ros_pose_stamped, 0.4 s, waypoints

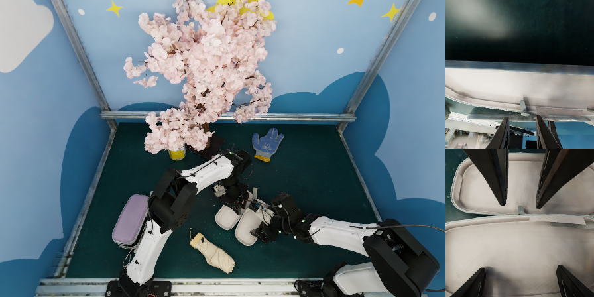R 223 -93 19, 32 52 -79, 85 -53 -1, 79. L 269 -26 46, -32 -29 -90, 76 -65 -6, 28. Camera -122 67 891, 63 -3 -78, -1 -100 3
right_pose: {position: {x: 0.2235, y: -0.0932, z: 0.0191}, orientation: {x: -0.830, y: -0.456, z: -0.280, w: 0.159}}
right_gripper: {position: 0.0790}
left_pose: {position: {x: 0.2688, y: -0.0263, z: 0.0456}, orientation: {x: 0.883, y: 0.413, z: -0.214, w: 0.066}}
left_gripper: {position: 0.0277}

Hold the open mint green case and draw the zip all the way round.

right_pose: {position: {x: 0.2070, y: -0.1092, z: 0.0001}, orientation: {x: -0.844, y: -0.454, z: -0.245, w: 0.148}}
right_gripper: {position: 0.0801}
left_pose: {position: {x: 0.2676, y: -0.0279, z: 0.0338}, orientation: {x: 0.883, y: 0.412, z: -0.214, w: 0.068}}
left_gripper: {position: 0.0285}
